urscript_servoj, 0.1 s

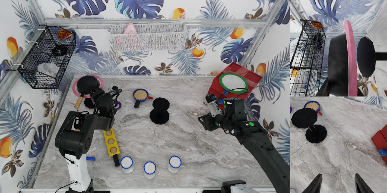R joints 8 63 52 -36 -12 -12, 309 -229 186, 64 29 -71, 41 -91 0, 55. L joints -12 112 51 61 -52 90, 486 333 175, 77 64 1, 1 0 -100, 31. Camera -116 58 874, 62 -1 -78, -1 -100 1
servoj([0.1379, 1.1039, 0.9155, -0.6258, -0.2098, -0.2098]) # right
rq_move(103) # right
servoj([-0.2103, 1.9551, 0.8953, 1.0643, -0.9102, 1.5669]) # left
rq_move(170) # left

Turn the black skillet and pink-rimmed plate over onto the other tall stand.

rq_move(101) # right
servoj([-0.2191, 2.0112, 0.8844, 1.1294, -0.9119, 1.5591]) # left
rq_move(255) # left
